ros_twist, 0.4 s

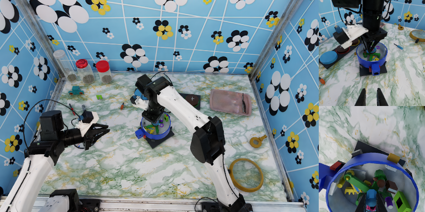R 356 2 120, 6 9 -99, 86 -50 1, 13. L 250 177 215, 44 -83 -34, -88 -47 1, 15. Camera -93 -31 884, 56 1 -83, 2 -100 1

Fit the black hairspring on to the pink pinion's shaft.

right_twist: {linear: {x: -0.012, y: 0.004, z: 0.000}, angular: {x: 0.03, y: -0.02, z: 0.62}}
right_gripper: {position: 0.000}
left_twist: {linear: {x: 0.000, y: 0.000, z: 0.000}, angular: {x: 0.00, y: 0.00, z: 0.00}}
left_gripper: {position: 0.014}
